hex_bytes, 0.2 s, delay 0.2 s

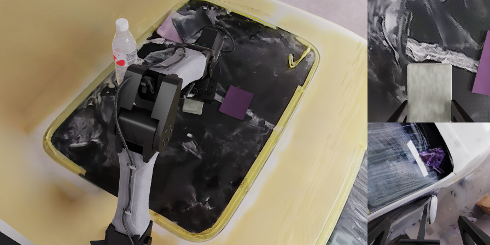R 372 575 -224, 43 88 19, 38 1 -93, 92. L 32 802 732, -2 91 42, 98 10 -18, 52. Camera 886, 0 78 62, 100 0 0

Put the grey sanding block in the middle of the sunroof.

8008008008008008000008607C58AE7F27F1835808
